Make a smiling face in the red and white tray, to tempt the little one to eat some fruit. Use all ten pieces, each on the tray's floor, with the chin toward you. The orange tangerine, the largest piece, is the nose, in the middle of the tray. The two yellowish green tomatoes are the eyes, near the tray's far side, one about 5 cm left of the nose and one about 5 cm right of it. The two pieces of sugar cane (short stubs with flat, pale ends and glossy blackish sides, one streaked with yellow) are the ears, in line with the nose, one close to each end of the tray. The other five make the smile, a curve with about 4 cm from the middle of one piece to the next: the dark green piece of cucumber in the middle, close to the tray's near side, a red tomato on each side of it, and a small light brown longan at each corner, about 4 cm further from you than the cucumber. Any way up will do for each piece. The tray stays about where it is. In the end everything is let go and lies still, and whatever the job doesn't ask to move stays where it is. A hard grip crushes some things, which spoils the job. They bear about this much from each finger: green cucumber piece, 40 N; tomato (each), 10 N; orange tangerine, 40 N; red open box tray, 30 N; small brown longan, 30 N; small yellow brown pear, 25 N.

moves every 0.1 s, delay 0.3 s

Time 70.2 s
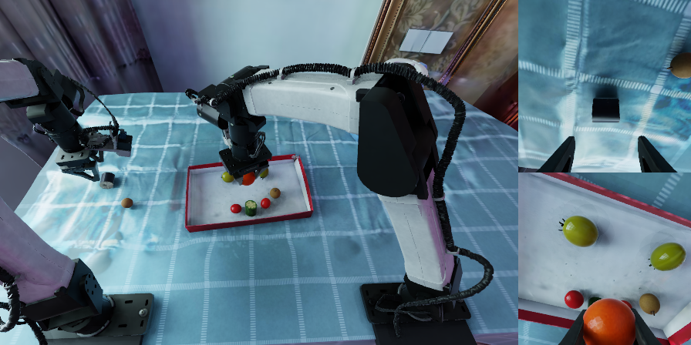C553 R491622333501600499588499547037 L396622339500600500522500402059

R499505502 L499505502
R498510503 L497510504
R498515503 L497515504
R498519503 L497517504
R498522503 L499517503
R498524503 L500520501
R497525504 L501523497
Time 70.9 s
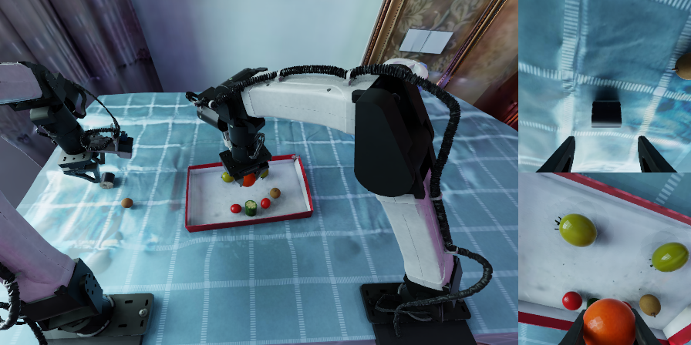C553 R491624332502600498588499547037 L395625341500600500522500403059

R497524504 L501524496
R498524503502501503500 L502524494
R500523502502501503500 L502523493
R499518502502501503500 L502518493
R497510504502501503500 L502512495
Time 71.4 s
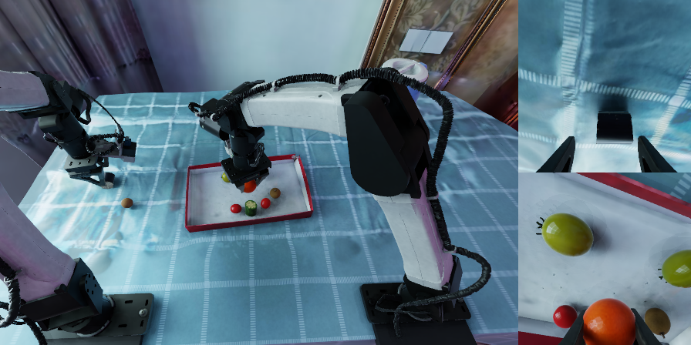C553 R492631332503600497588499547037 L395631341500600500522500403059

R495504506502501504500 L501508497500501500495
R496503505502501503500 L501507496499501499495
R497504504502501503500 L502507495499501499493
R497504504502501503500 L502507494499501499493
R498503503 L503506495499500499493
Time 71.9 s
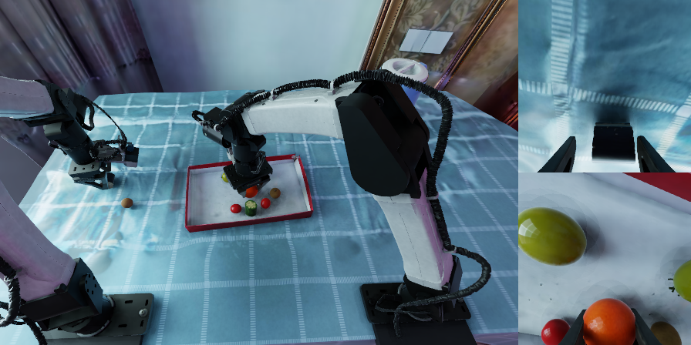C553 R492634332503600497588499547037 L395634341499600501522501402054

R499501502 L502503497499500499493
R499500502 L501501500500500500493
L501500500500500500493
L501500500500500500493
L501500500500500500493
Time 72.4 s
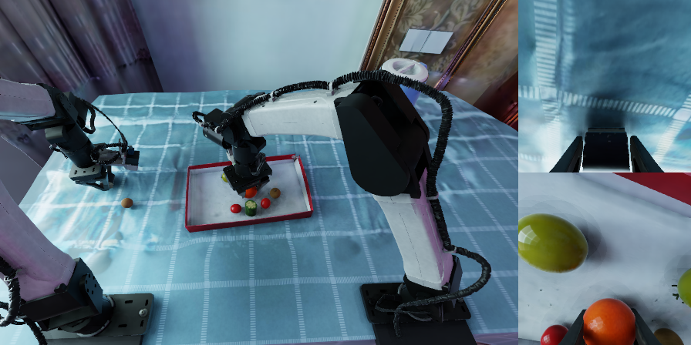C553 R492635332502600498588499547037 L395635339500600500522500402041

L501500500500500500493
L501500500500500500493
L501500499500500500495
L501500499500500500495
R500498500500500500522 L501492499500500500506
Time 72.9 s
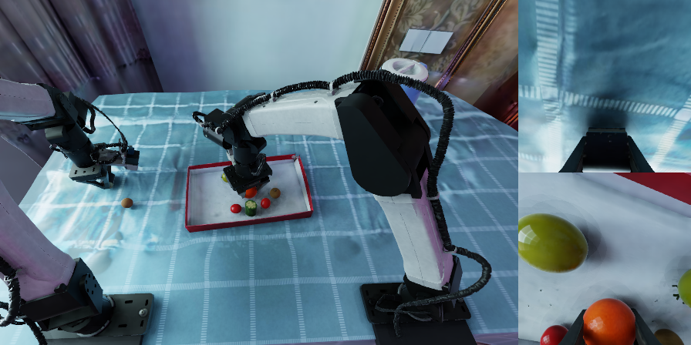C553 R492635332502600498588499547037 L395635339500600500522500402033

R500497500500500500522 L501484500
R500488500500500500513 L502469499
R501481500 L503454499
R501481500 L502456501
R501467500 L509455499
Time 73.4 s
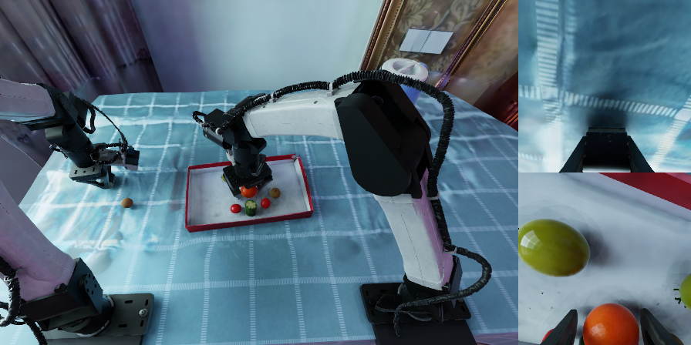C553 R491636332501600499588500547058 L395635339500600499522499402033

R503455499 L518459494
R515449500 L526463492
R529448500 L532465494
R535454499 L527469495
R544465499498498497500 L526474494501497500500
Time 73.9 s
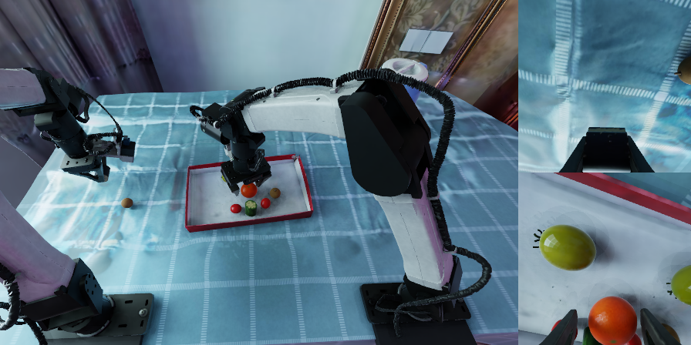C553 R491628334499600500589501547058 L399624338500600498520498402033

R550478496497496496500 L525478493501496500500
R553486495496495495500 L527480492501497500500
R553487498497495497500 L529482491501497500500
R550486500498495498500 L530485488500497500500
R548487501499495499500 L529487487500496500500
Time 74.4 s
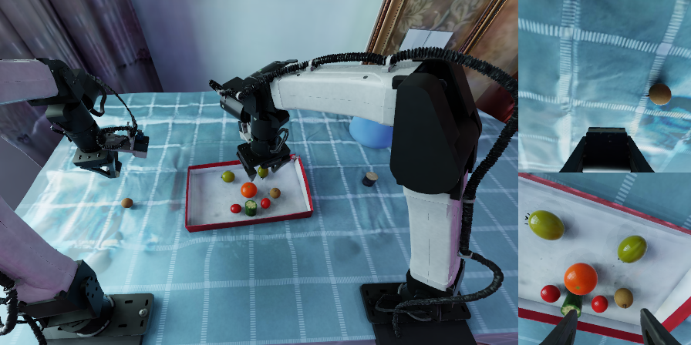C553 R504620335499600500589500545059 L408620338500600499519499402033

R545488503500495500500 L528487487500496500500
R545489504501494501500 L528487488501496500500
R543490505502494501500 L527487489501496500500
R543490506502494501500 L528488489501496500500
R542490507502494501500 L527488490501496500500
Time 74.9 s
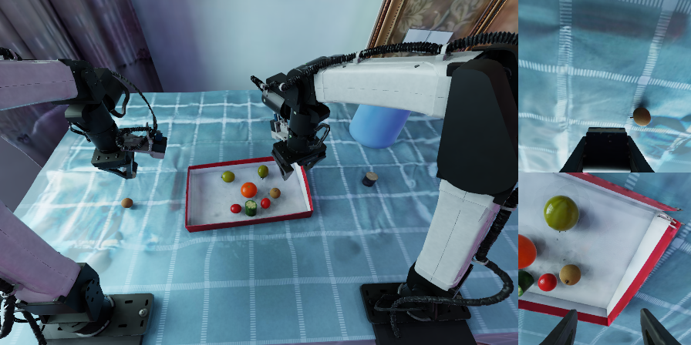C553 R525619336502600497589500546059 L419620336500600499519499402033

R542491507502493501500 L527488490501496500500
R543491506502493501500 L527488490501496500500
R543491505501493501500 L527488489501496500500
R543491505501493500500 L526488489501496500500
R543493505501493500500 L532489488501496500500
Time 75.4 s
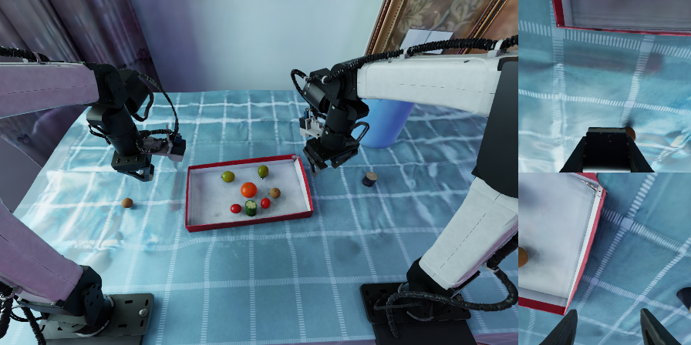C553 R544618339501600497588501547059 L432620334499600499518499402033

R543495504501493500500 L538491487501495500500
R542496504501493500500 L541492487501496499500
R533495503502493500500 L533493489501495499500
R528497503502493500500 L527496492501494499500
R523499502502493500500 L524498494501494499500
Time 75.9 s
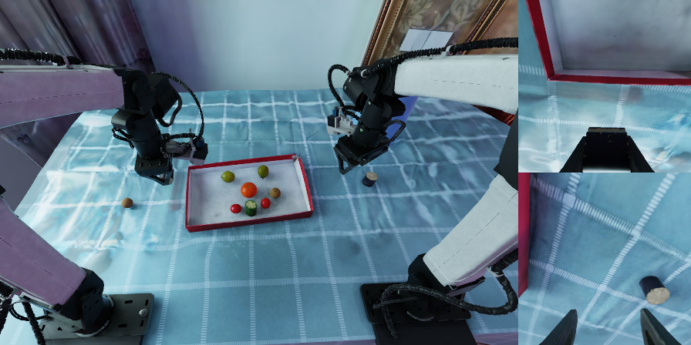C553 R561619341500600497588501548059 L445620331499600499517499401033

R522499503502494500500 L524500496501495499500
R519499503501495500500 L522502498501496499500
R515498502501496500500 L519503500501496499500
R512498501501496500500 L516501502502496499500
R511499500500497500500 L515500502502497499500
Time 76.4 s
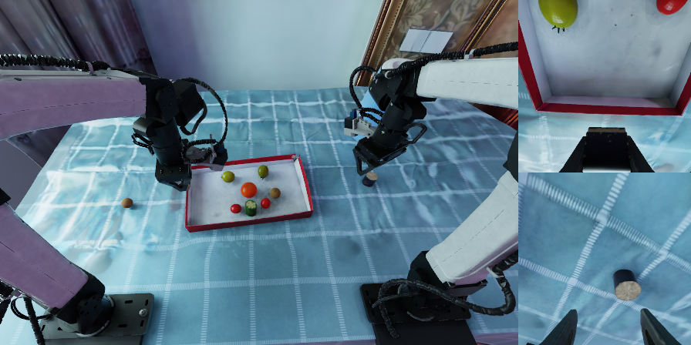C553 R571621342500600498586501551059 L453621328499600498519499402033

R510499500500497500500 L515499503502497499500
R510499500 L515499503502498499500
R510500500 L515499504503498498500
R508499499 L513497505503498498500
R505499499 L510496506503498498500
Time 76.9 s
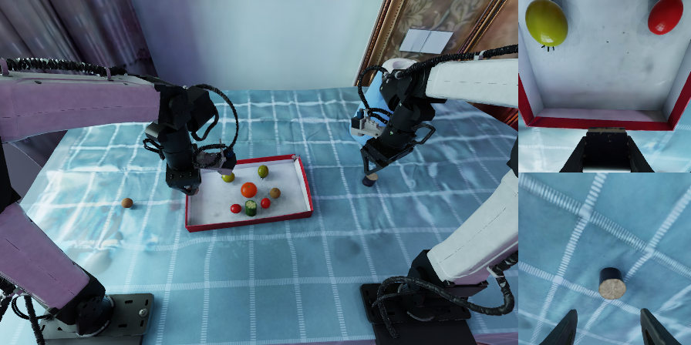C553 R575622343500600499585501552059 L457623326498600497520498402033

R502499498 L508496505502498498500
R501499498 L508495505502498498500
R502499497 L508495505503498498500
R502498497 L508495505503498498500
R501498497 L507495505502499498500
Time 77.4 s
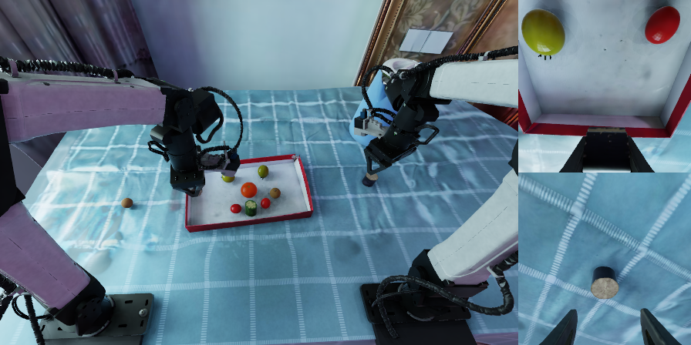C553 R576622344500600500585500553059 L459623326498600498521498402033

R501499497 L505495505
R500498498 L504496504
R500498498 L502498501
R500498498
R500498498
